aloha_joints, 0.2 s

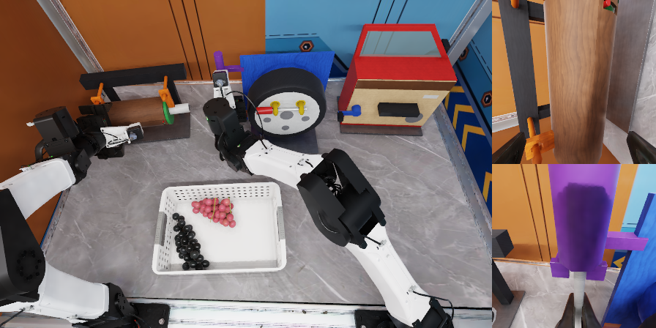R joints 46 141 109 24 39 6, 546 96 159, 99 10 -13, 11 -99 1, 7. L joints 18 94 52 11 19 95, 460 393 143, 87 -6 -48, -49 -7 -87, 98. Camera -5 -11 720, 50 7 -86, 3 -100 -6
[0.309, 1.641, 0.909, 0.199, 0.327, 1.652, 1.00, 0.795, 2.468, 1.906, 0.411, 0.682, 0.103, 0.07]

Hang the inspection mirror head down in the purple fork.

[0.309, 1.641, 0.909, 0.199, 0.327, 1.652, 1.00, 0.792, 2.474, 1.917, 0.409, 0.681, 0.105, 0.00]
